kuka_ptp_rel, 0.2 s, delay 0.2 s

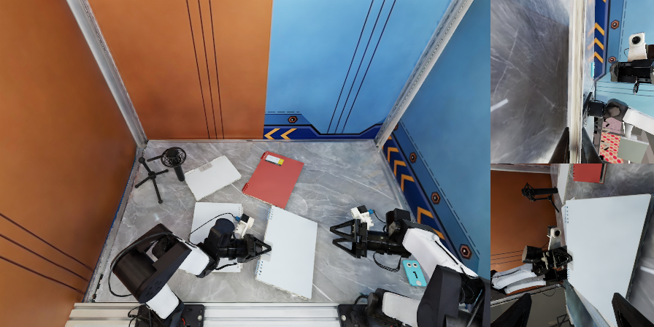R joints -19 72 34 -54 -70 -2, 204 -205 142, 29 90 -34, -11 -32 -94, 81. L joints -39 93 18 49 41 -67, 188 9 74, 11 -93 -34, -5 -35 94, 11. Camera -111 77 890, 63 0 -77, 0 -100 0

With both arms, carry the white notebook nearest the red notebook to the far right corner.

R: PTP_REL {A1 0.51, A2 1.16, A3 -0.07, A4 5.08, A5 -0.52, A6 4.11}
R: GRIP(85.1)
L: PTP_REL {A1 0.26, A2 0.86, A3 -0.31, A4 0.99, A5 0.14, A6 0.34}
L: GRIP(2.5)
